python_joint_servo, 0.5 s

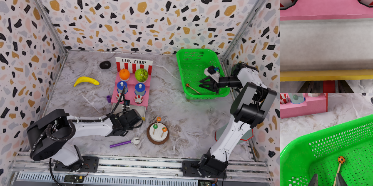R joints -22 125 99 -70 -56 -97, 424 -325 119, 26 79 -55, 95 -31 1, 26. L joints -57 91 39 -16 -26 -45, 232 85 23, 56 -5 -82, -10 -100 -1, 35. Camera -102 14 843, 53 0 -85, 4 -100 2
right.servo_j([-0.381, 2.174, 1.728, -1.227, -0.974, -1.686])
right.gripper.move(0.026)
left.servo_j([-0.996, 1.584, 0.687, -0.285, -0.461, -0.778])
left.gripper.move(0.035)

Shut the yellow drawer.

left.servo_j([-0.890, 1.687, 0.796, -0.234, -0.434, -0.655])
left.gripper.move(0.034)
